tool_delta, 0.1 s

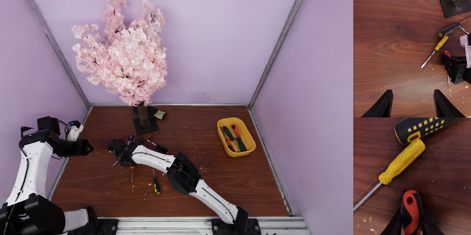R -243 844 438, -17 91 38, 98 13 12, 24. L -417 669 398, 16 89 42, 98 -18 -1, 55. Camera 860, 0 75 66, 100 0 0

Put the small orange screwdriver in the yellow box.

R515507463506503500476 L500500500500500500501
